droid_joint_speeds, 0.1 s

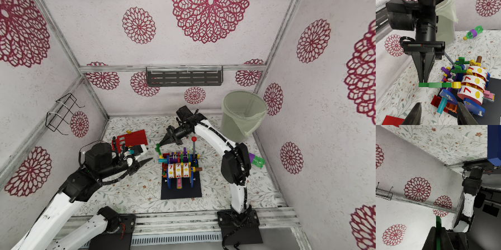R joints 32 115 108 -57 -62 98, 301 62 264, -29 85 -43, -83 -45 -34, 5. L joints -30 46 55 -33 22 30, 205 111 326, 54 -75 -38, -83 -44 -34, 40. Camera -116 -46 884, 65 -3 -76, -4 -100 0

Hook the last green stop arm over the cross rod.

[0.00, 0.00, 0.00, 0.00, 0.00, 0.00, 1.00, -0.09, 0.16, -0.01, 0.14, -0.08, -0.03, 0.58]
